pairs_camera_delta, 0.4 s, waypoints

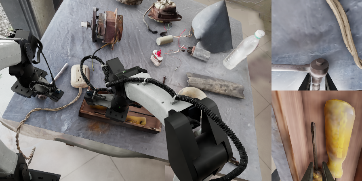R -77 87 725, -28 48 83, 21 -81 54, 16. L -356 7 725, -17 46 87, -35 80 -49, 25. Camera 717, 17 -46 -87

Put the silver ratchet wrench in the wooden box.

R: position x=+24 y=-27 z=-55 rotation rx=+0.2 ry=-0.1 rz=+0.3 grip=+9 | L: position x=+25 y=-21 z=-50 rotation rx=+0.7 ry=-2.7 rz=-8.8 grip=-25
